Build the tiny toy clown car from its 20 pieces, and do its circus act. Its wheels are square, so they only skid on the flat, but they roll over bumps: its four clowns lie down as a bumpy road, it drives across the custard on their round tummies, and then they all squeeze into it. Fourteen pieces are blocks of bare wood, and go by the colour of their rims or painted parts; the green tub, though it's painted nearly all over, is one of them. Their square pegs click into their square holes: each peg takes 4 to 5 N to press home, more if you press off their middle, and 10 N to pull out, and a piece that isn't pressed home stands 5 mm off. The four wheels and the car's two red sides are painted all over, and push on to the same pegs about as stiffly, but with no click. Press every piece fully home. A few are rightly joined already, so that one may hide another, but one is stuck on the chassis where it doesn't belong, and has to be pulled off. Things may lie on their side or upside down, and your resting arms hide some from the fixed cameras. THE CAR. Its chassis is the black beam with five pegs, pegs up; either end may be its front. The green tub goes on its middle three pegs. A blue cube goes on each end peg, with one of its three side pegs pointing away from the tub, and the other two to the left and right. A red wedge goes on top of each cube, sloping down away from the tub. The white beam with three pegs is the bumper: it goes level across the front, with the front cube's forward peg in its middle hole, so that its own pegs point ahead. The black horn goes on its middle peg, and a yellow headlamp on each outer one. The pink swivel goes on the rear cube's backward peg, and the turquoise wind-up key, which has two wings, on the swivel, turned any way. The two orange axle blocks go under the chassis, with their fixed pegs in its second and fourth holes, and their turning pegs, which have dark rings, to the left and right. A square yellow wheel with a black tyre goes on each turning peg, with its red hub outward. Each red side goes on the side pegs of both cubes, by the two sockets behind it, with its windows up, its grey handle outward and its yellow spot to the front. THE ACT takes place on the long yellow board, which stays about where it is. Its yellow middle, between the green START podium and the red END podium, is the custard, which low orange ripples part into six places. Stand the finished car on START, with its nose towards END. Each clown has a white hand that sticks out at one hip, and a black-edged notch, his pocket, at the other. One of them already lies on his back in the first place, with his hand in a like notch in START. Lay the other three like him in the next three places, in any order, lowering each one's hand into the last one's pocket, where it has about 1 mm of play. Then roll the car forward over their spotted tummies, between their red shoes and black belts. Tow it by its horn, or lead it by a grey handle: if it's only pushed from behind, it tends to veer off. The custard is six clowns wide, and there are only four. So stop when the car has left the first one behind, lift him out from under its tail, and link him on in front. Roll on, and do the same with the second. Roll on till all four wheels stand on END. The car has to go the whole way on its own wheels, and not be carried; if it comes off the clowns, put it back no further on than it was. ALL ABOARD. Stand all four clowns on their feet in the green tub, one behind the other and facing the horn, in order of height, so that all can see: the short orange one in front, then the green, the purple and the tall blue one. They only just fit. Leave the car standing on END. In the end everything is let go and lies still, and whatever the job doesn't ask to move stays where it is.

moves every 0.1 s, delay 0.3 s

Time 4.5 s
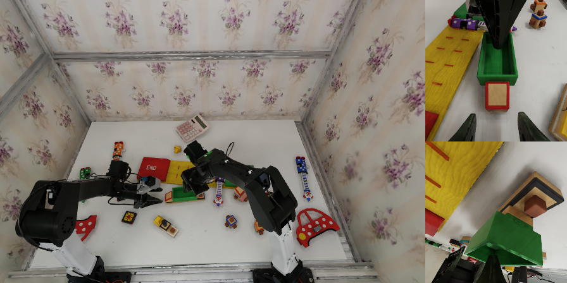C550 R476701356453588496554525420000 L455704352586550510511502401047

R499500498
R501501497
R502501497
R502501498
R502501498
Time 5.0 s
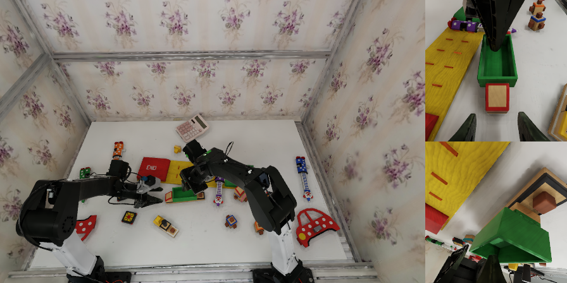C550 R475699357452588497553527420000 L455703352586550510510502401047

R502501498
R502501497
R502501498
R501501498
R501501498
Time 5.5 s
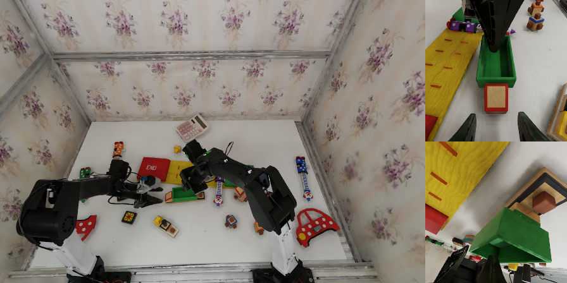C550 R475699357452588497553526420000 L455703352587549509509502400047

R501501498
R501501498
R501501498
R501501498
R501501498
R501501498
R500503499 L507503501
R498505499 L514504503501500499500
R497506499 L518507503
R495507499 L516510503
R495507500 L511511502
R496507502 L508511501
R497508503 L504509501
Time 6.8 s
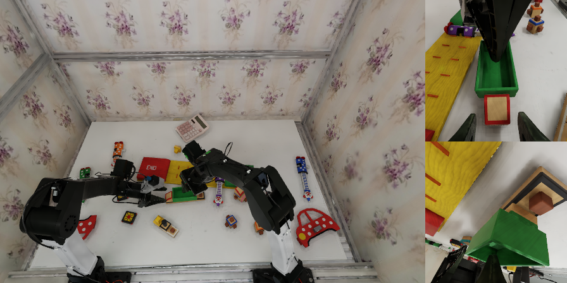C550 R475701356453588495554524419000 L460704352587548508507503400047

R499509503 L501508500
R499510502 L499507500499498502500
R500512501 L498507498499498502500
R501513500 L498507498499498502460
R502514499 L498507498499498502460
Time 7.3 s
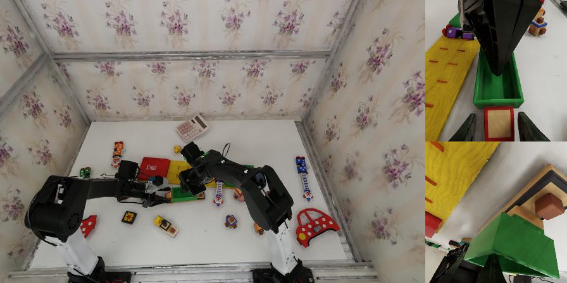C550 R474702356452588495554525419000 L463705353588547508507503400047

R502511499 L498507498499498502470
R501508500 L498507498499498502470
R504512497499500498500 L498507498499498502470
R509517494497500495500 L498507498
R512522491496500493500 L498506498
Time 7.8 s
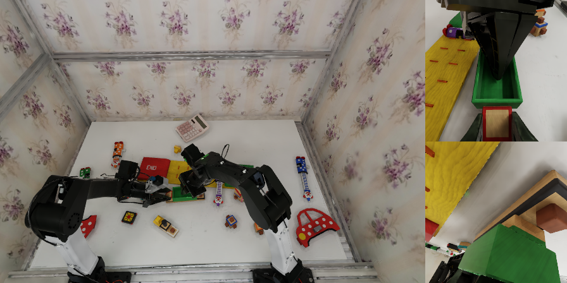C550 R474705356452588495554525419000 L463705353588547508508503400031

R516526488495500491500 L498504498
R516526488495500491500 L498504498500499503490
R519530486493501489500 L498504497500499503490
R521533484492501488500 L498504497500499503490
R522536483492501487500 L498505498500499503490
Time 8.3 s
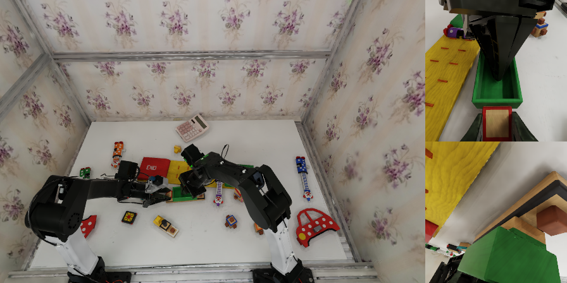C550 R474706356453588495554525419000 L463705353588546509508502400031

R522536483492500487500 L498505497500499503490
R524538481492500486500 L498505497500499503490
R525540480491500485500 L498504498500499503490
R527542479490501484500 L498505498499499503490
R528544478490501483500 L498504497499499503490
R530546477489501482500 L498504497499499503490
R530546477489501482500 L498505498500499503490
R529546477489500482500 L498504498500499503490
R529546477489500482500 L498504498500499503490
R529546477490501482500 L498505497500499503490
R529546477490501483500 L498504498500499503490
R529546477490501483500 L498504498500499503490
R529546477490500483500 L498505498500499503490
R529546477490500483500 L498504498500499503490
